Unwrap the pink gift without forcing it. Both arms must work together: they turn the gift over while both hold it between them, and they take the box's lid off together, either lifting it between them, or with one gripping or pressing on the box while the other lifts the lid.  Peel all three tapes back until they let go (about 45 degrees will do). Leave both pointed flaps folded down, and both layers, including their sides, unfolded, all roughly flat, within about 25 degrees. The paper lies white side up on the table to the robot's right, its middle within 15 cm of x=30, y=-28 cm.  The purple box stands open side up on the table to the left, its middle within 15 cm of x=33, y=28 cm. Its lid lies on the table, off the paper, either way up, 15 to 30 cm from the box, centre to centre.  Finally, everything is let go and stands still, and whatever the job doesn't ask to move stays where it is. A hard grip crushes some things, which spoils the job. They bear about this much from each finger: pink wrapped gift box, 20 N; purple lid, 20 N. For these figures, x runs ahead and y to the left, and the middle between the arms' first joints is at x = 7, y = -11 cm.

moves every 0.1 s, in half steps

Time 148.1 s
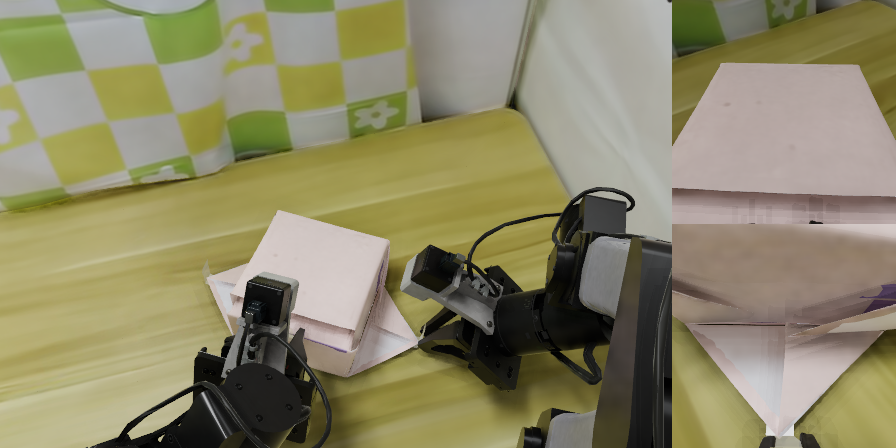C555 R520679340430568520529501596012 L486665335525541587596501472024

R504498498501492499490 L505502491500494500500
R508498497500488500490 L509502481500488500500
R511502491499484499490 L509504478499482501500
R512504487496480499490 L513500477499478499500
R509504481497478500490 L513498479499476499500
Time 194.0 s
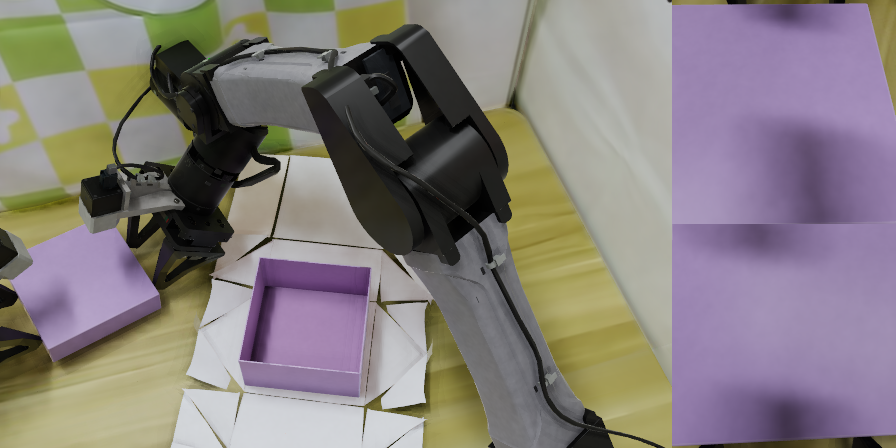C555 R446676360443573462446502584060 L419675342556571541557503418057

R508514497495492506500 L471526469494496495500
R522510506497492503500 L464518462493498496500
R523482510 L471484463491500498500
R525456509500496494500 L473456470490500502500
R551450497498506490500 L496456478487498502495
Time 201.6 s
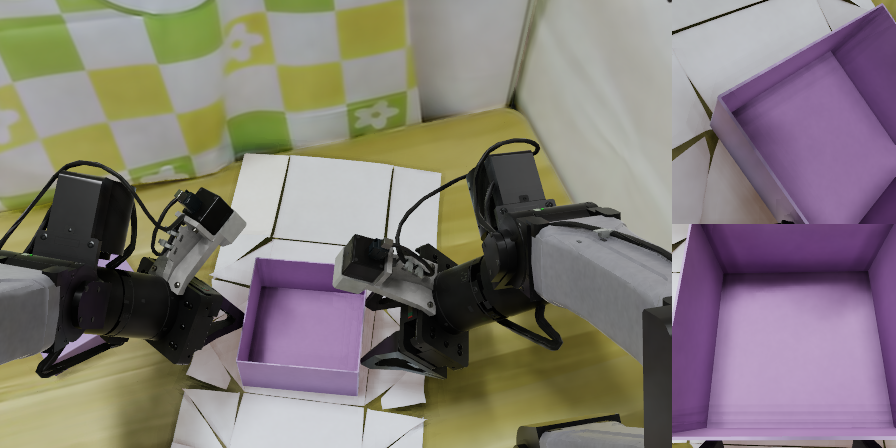C555 R505672338429570506510502599060 L474672341565571527567463436000

R492498512 L514496499
R492498512 L511496499
R492498509 L508496500
R493498507 L508496500
R495498506 L508498497
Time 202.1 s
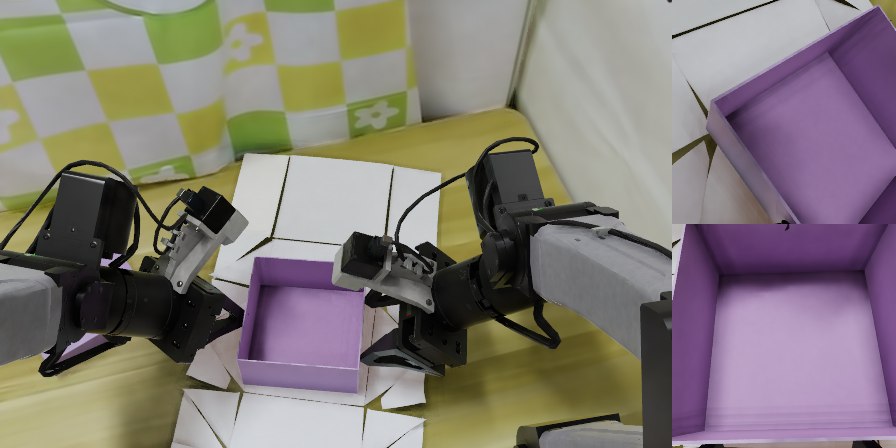C555 R505672339429570507511501599060 L474672342565571528567463436000

R493496505 L508498497
R495496503 L510498495
R496496502 L508496494
R496496502 L508496494
R496496502 L508498494
R496496502 L508498494
R496496502 L508498494
R496496502 L508498494
R496496502 L508498494
R496496502 L508498494
R496496502 L508498494
R492494503 L512496492498504496500
R487492502 L517494493500506494500
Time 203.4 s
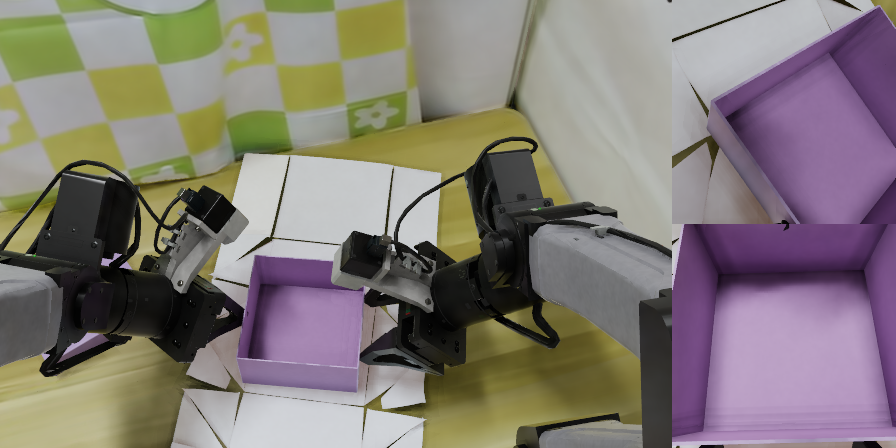C555 R505672339429570507511501599060 L474672342565571528568464436000

R487490502 L517492493500506494500
R487490502503498505500 L518492492500506494500
R487482502502496507500 L518486492500506494500
R487478502502496507500 L516482491500506494500
R487466502502496507500 L516470491500506494500
R487456502502496507500 L516460491500506494500
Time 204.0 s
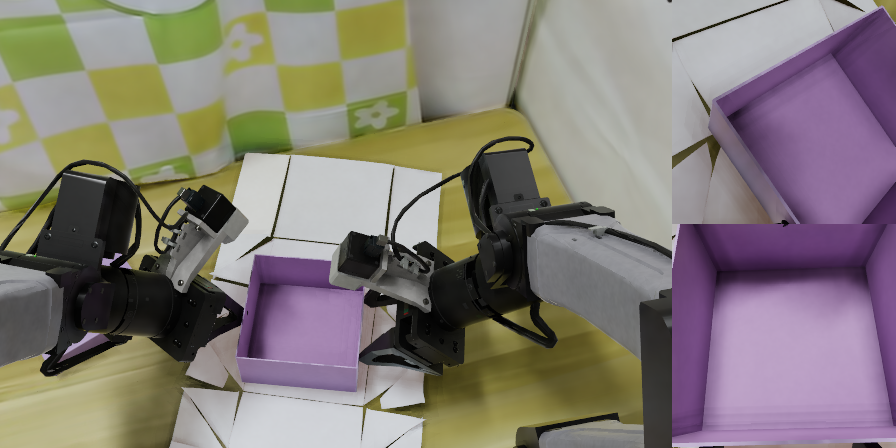C555 R505673339430571507512502599060 L474672342564571529568464436000

R489438501502496507500 L516442491500506494500
R487420502503496508500 L518426492500506494500
R486406506505498510500 L517410496501506493500
R486402504503496511500 L517406493501506493500
R486424498501496511500 L515428486498508493500
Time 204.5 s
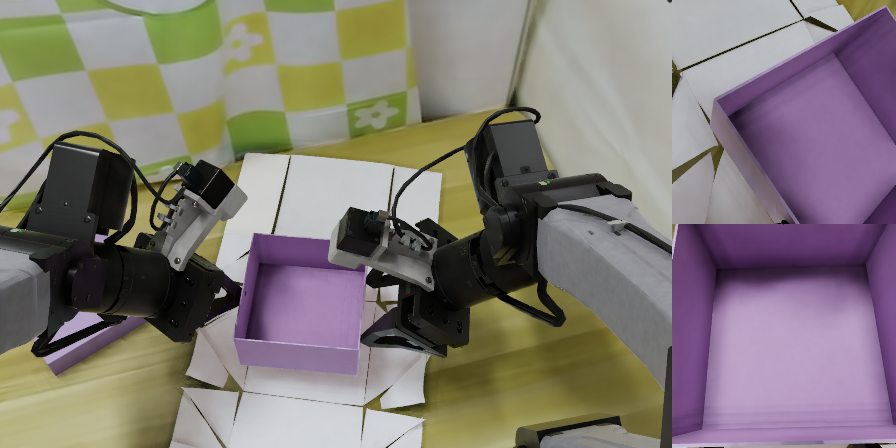C555 R505664340431572508512500599060 L474663343563572530569466436000

R487444494499496510500 L516450482497508492500
R487460494499496510500 L516466482494508492500
R486462495501496511500 L515468484497508492500
R486460498503496511500 L516466488498508490500
R486460501505496512500 L515466489500508492500
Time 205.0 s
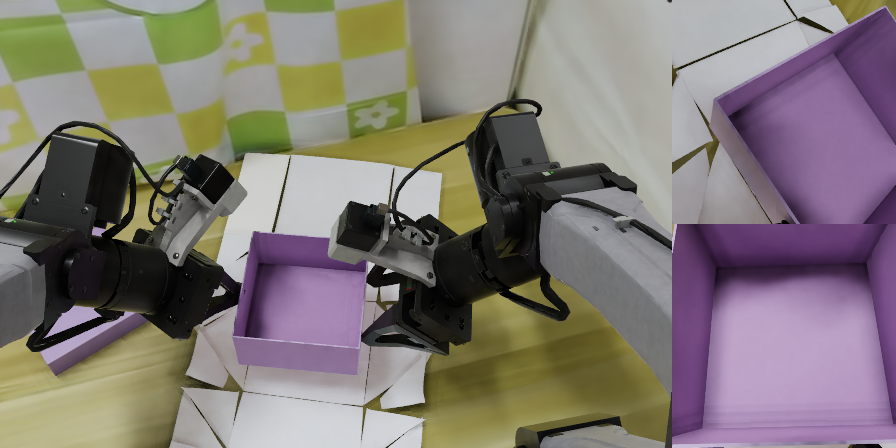C555 R505662339432573507512502599060 L475661342563573529569465437000

R485462502505496512500 L516468491501508490500
R485466502503496511500 L515472492501508490500
R486468504503496511500 L515472492501508490500
R486468504505496512500 L515472492501508490500
R486468504505496512500 L515472492501508490500
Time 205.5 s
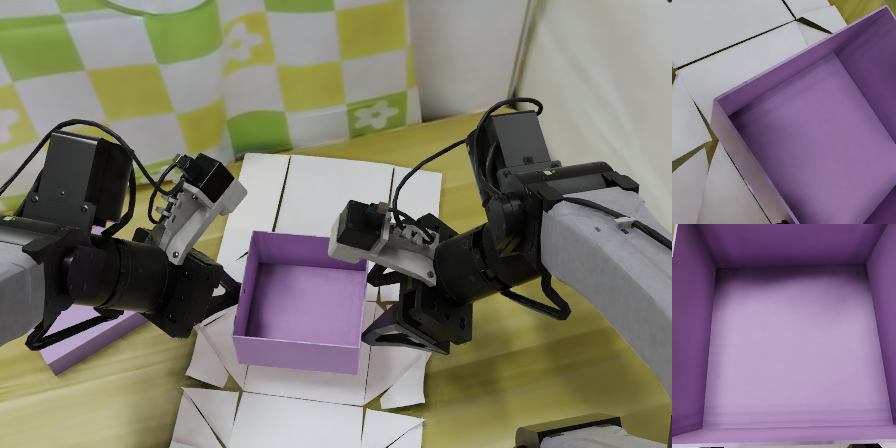C555 R505662339432573506512502599060 L475661342563573528569465437000

R486468504506496511500 L515472492501508490500
R486468504506496511500 L515472492502508491500
R486468504506496511500 L515472492502508491500
R486468504506496511500 L515472492502508491500
R486468504506496511500 L515472492501508490500
R486468504505496512500 L515472492501508490500
R479466503505494512500 L508470488502506491500
R472464502505492512500 L501468487502504491500
R455460500506486511500 L483466480502498491500
R439458499506484511500 L468464476504494490500
R428458500506480514500 L456468471504492490500
R426464498504480514500 L456476471504492490500
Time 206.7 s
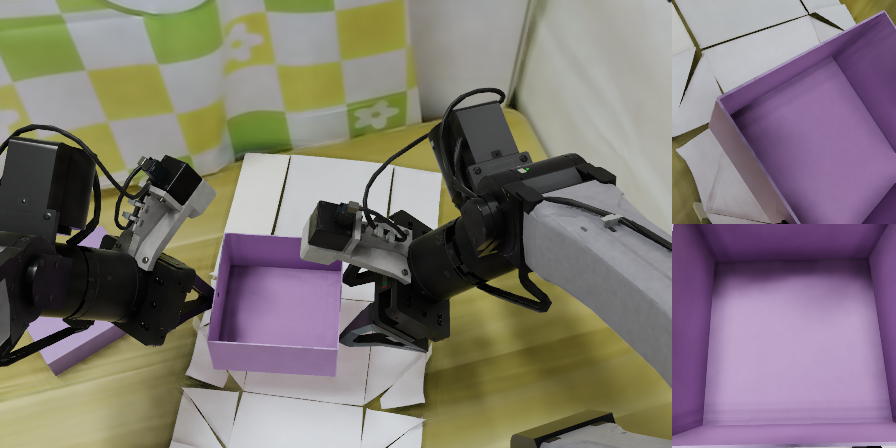C555 R499660338432573502506502600060 L468658339560573532574465442000

R433468499504482514500 L465480474502496491500
R446468503505486512500 L478482480504500490500
R452468505506488514500 L482482484505502491500
R455466505506488514500 L486484485505502491500
R456468507508488512500 L486484485505502491500
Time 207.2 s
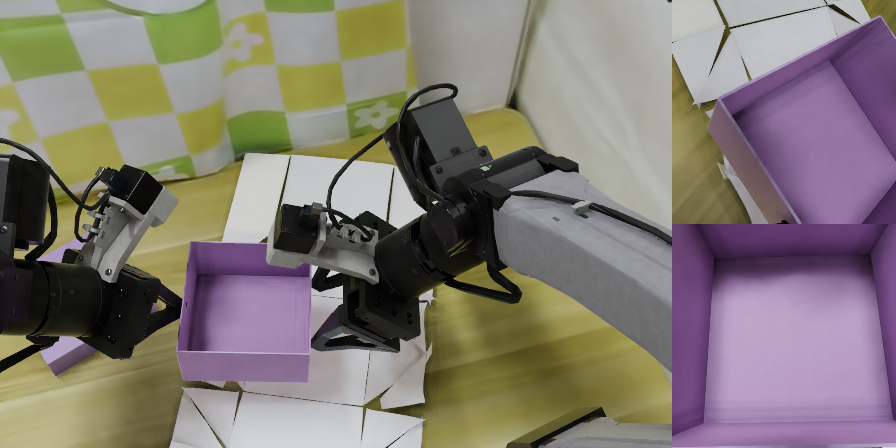C555 R493659336432573497501504600060 L462657336559573535577464447000

R456468507509488514500 L488486486505502491500
R458468508509488514500 L488486486505502491500
R458468508509488514500 L489486485505502491500
R458466508509486514500 L488486486505500491500
R462468509509488514500 L494486489505502491500
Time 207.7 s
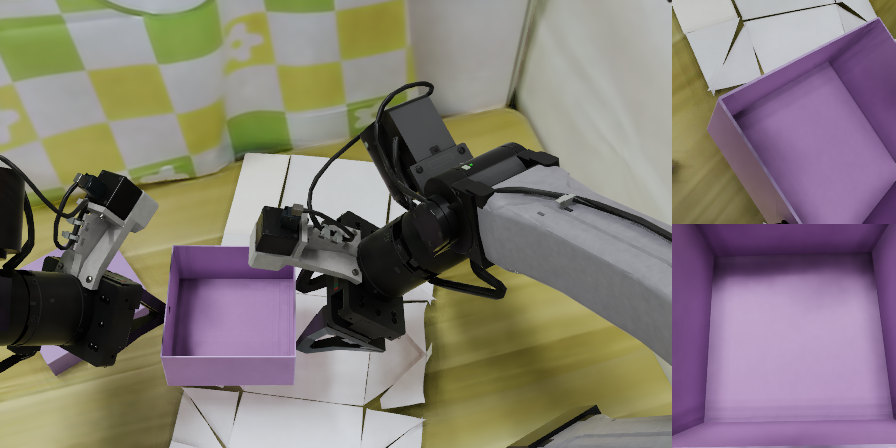C555 R489659336432573495498505600060 L458656335558573537578464449000

R469468510509490514500 L500488492505504491500
R472470510509492514500 L504488493505506491500
R474470511509492514500 L504488493504506490500
R474470511509492514500 L504490493504506490500
R474470511509492514500 L504490493502504491500
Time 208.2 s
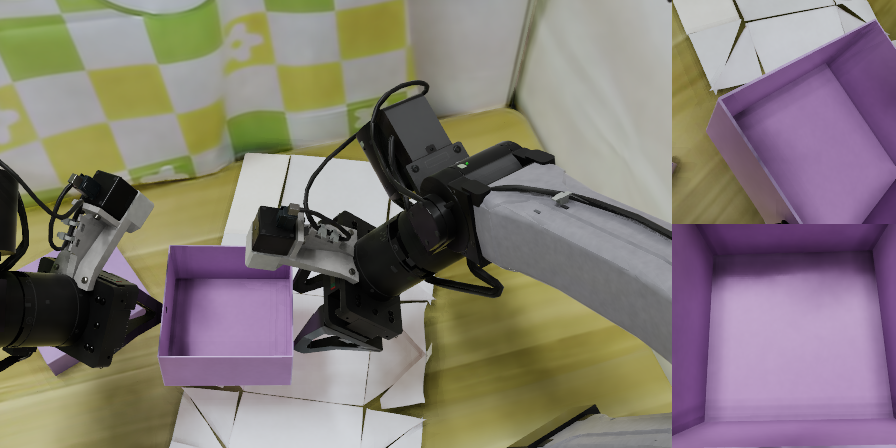C555 R489659336432573495497505600060 L458656335558572538578464449000

R474468511509492514500 L504490493502504491500
R474468511509492514500 L504490493502504491500
R474468511509492514500 L504490493502504491500
R474468511509492514500 L504490493502504491500
R474470511509492514500 L504490493502504491500
R474468511509492514500 L504490493502504491500
R474468511509492514500 L504490493502504491500
R500500500500500500500 L500500500500500500500
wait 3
R485486505506494508500 L498498496501500496500
R469474510511488515500 L497498489502502491500
R452472508511484515500 L482496484502498491500
R437470505511480515500 L468494476502494491500
R417464503512476516500 L449490470504488493500
R405460501511476518500 L439488464503486494500
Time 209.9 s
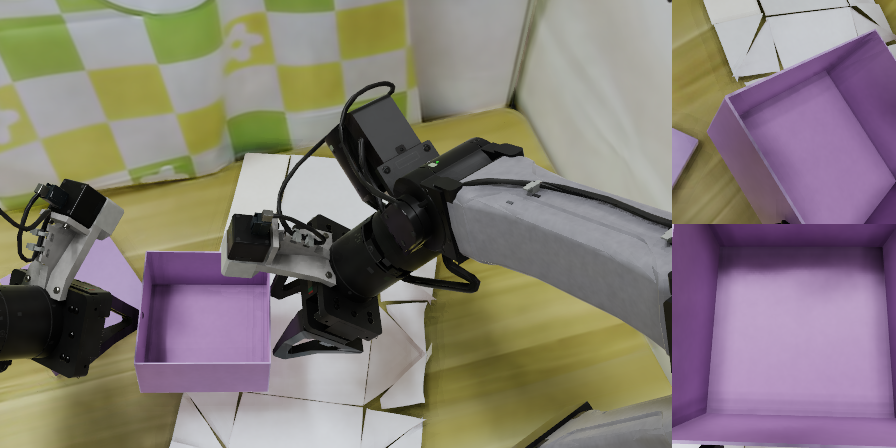C555 R482659334433573489490505599060 L451656333556571542581464454000

R394462502509474516500 L432494456503484494500
R388464502509472516500 L431500449500484494500
R405466507512478516500 L449506449495490493500
R405466507512480516500 L452508446493490493500
R401466505512478516500 L449510441491488492500
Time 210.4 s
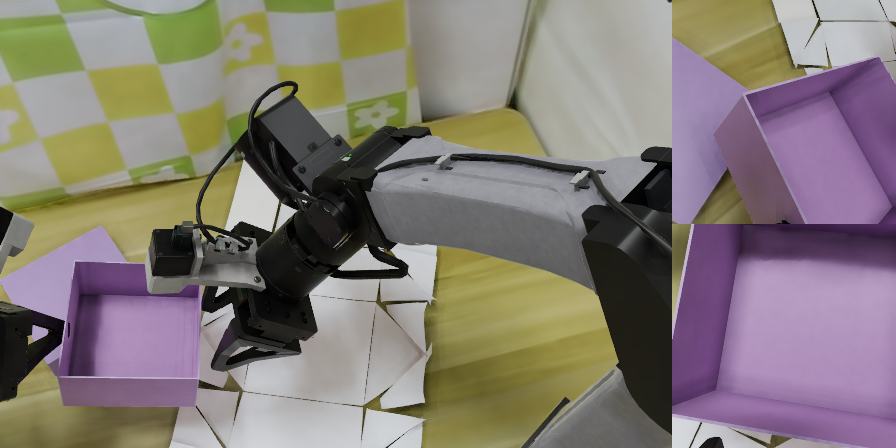C555 R468659330435573478475507597060 L436654329549569553587466464000

R407466511512480516500 L456510444491490492500
R401466511514480518500 L454508443491488492500
R400468507511478518500 L454508443491488492500
R405466507511480518500 L462506447490488491500
R402470504511478518500 L459504447490488491500
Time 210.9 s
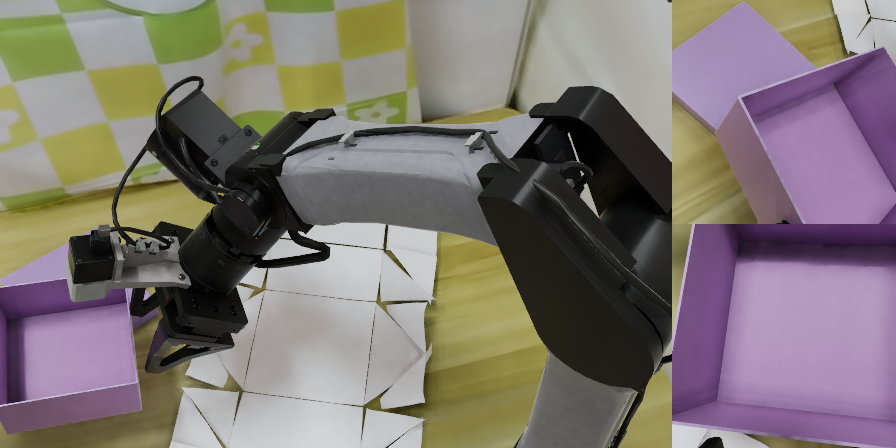C555 R453659329438573471464507593060 L423655323541569559591467475000

R401472497509476516500 L457500446491488489500
R409474496509476516500 L466500448491488486500
R409480488506474514500 L466500448491486486500
R411486482505472510500 L464500447491486486500
R421488480503474508500 L472500451492486485500
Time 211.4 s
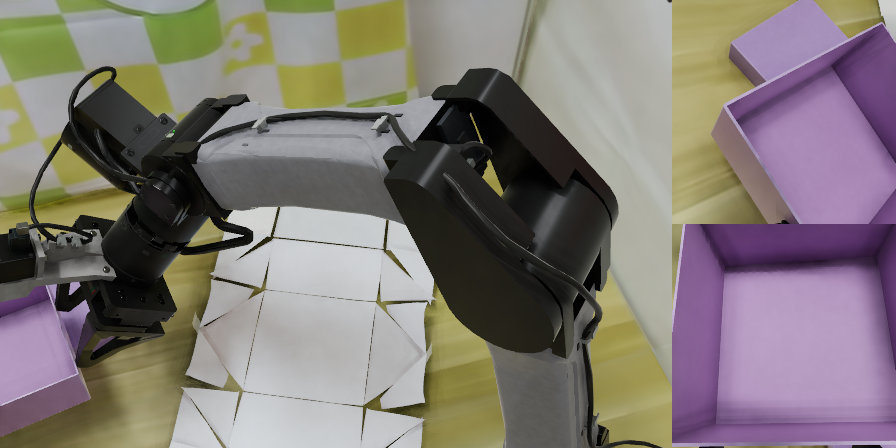C555 R437657330438571466454502589060 L409655317532570564594469487000

R422494476502472507500 L472502451491486484500
R422498473500472506500 L474504448490486481500
R431496475500474506500 L483502453490488481500
R431506473499474504500 L483510453492486479500
R432514471499474501500 L485518451490486478500
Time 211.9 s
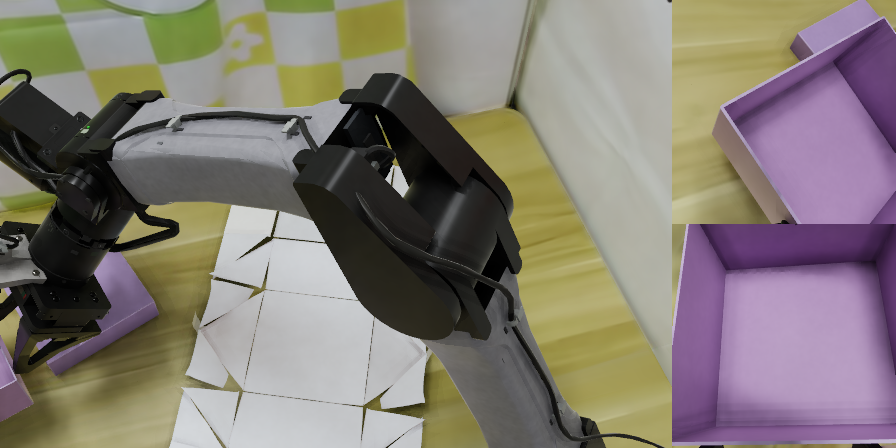C555 R423658328442570460444501583060 L397657312524570568595470496000

R426524469499472501500 L480528450492484476500
R429534468500474503500 L482536454492484476500
R446542473500478503500 L498542460492488479500
R458544475500482503500 L505544467493492481500
R472532477500486503500 L520536472493494481500
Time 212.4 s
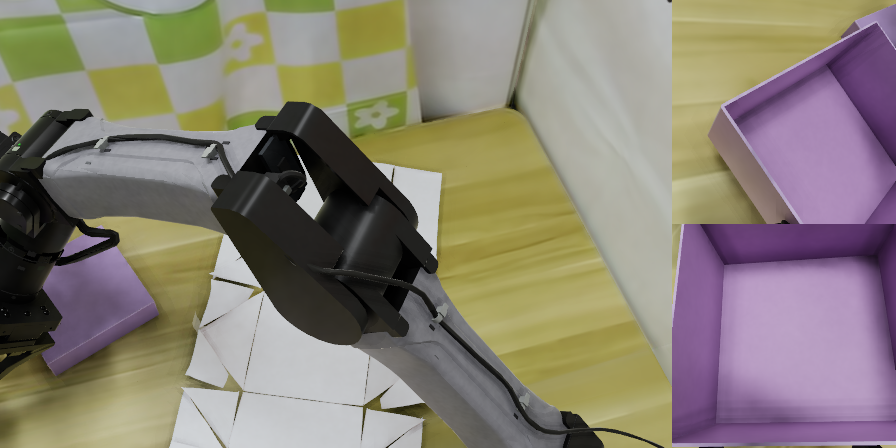C555 R412664326446571454436501577060 L388662308519569569595469505000

R483532480500488503500 L528542474492496479500
R488530481499490504500 L533542478493498481500
R488528481499490504500 L533540478493498481500
R489530482500490506500 L533538478493498481500
R490532481500490506500 L534534477492498479500
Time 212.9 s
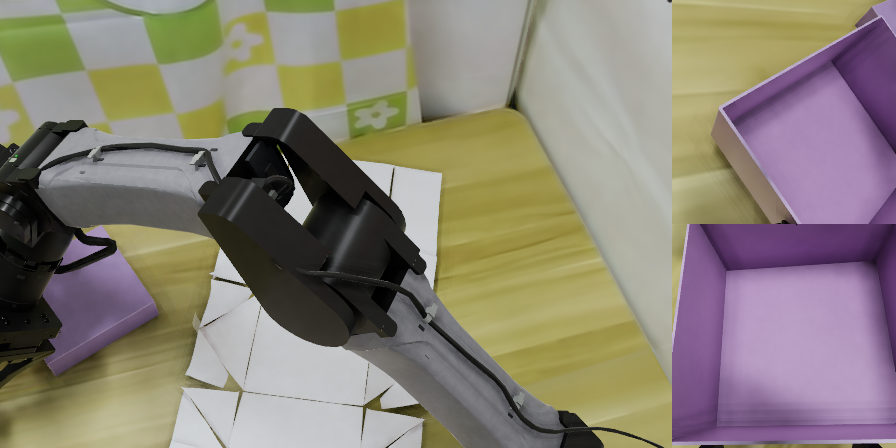C555 R411668326447571454435502576060 L387668307519569569595469505000

R492534482499490504500 L534534477492498479500
R493534481500490503500 L537530477492498479500
R495538482499492501500 L535528475492498479500
R496538483499492501500 L535528475490496481500
R499540483499492501500 L535528475492496479500
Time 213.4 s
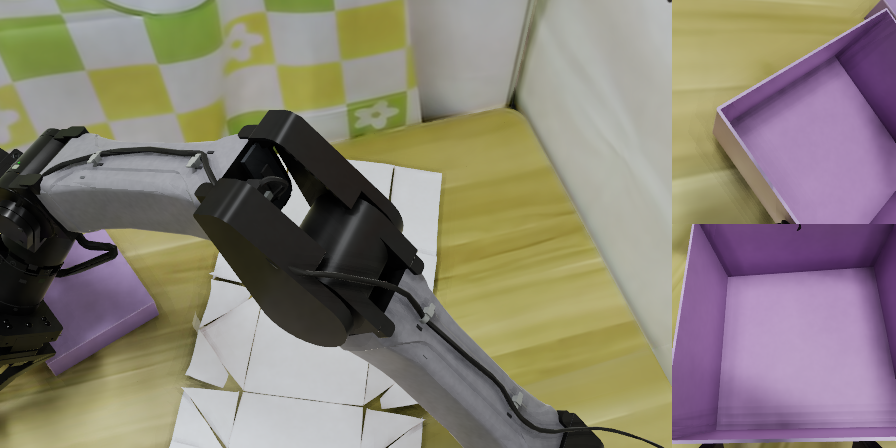C555 R411670326446571454435500576060 L386670307518569570595470505000

R499536483500492500500 L535526475492496479500
R499532483499492499500 L535520475492496479500
R499530483499492499500 L535518475492496479500
R499528483499492499500 L535516475492496479500
R499528483500492500500 L535516475492496479500
